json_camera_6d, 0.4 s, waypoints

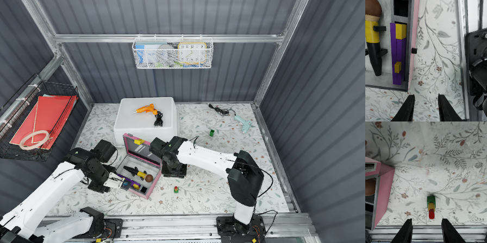R -37 241 785, -4 61 79, 100 7 -1, 36. L -308 271 736, 2 63 78, -26 76 -60, 30. Camera 867, -1 -64 -77
{"right": {"position": [-0.037, 0.241, 0.785], "rotation": [0.063, -0.789, 0.612, 0.997, 0.072, -0.011], "gripper": 0.036}, "left": {"position": [-0.308, 0.271, 0.736], "rotation": [0.964, 0.192, -0.183, -0.264, 0.755, -0.600], "gripper": 0.030}}

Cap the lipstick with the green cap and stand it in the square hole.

{"right": {"position": [0.032, 0.127, 0.900], "rotation": [0.263, -0.862, 0.433, 0.964, 0.219, -0.148], "gripper": 0.037}, "left": {"position": [-0.308, 0.271, 0.736], "rotation": [0.964, 0.192, -0.182, -0.264, 0.755, -0.600], "gripper": 0.030}}
